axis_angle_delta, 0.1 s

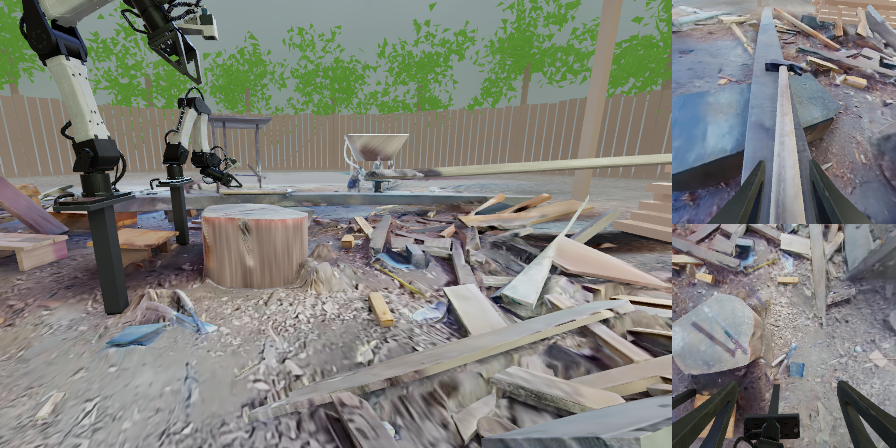R 278 -323 589, 48 -2 -88, -2 -100 2, 94. L 223 520 243, 89 10 -45, 14 -99 6, 41. Camera 523 -1158 404, 12 97 -22, 99 -12 0

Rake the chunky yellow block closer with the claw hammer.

right position: 0.0 0.0 0.0
left position: -1.0 1.3 -2.0; rotation: 0.18 0.76 0.63 7.7; gripper: 4.2
